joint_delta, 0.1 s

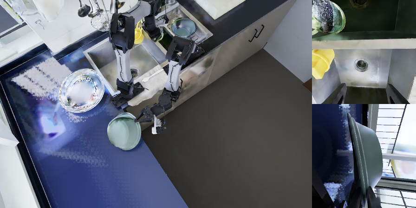R joints 122 128 59 63 39 -88, -193 274 90, 13 99 -10, -2 11 99, 11. L joints -59 109 89 -65 0 33, 199 -91 102, 6 -7 -100, -100 4 -6, 63. Camera -511 305 1006, 34 -16 -93, -57 -82 -6

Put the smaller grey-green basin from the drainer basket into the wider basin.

R500501501506500502489 L433606601583487538501
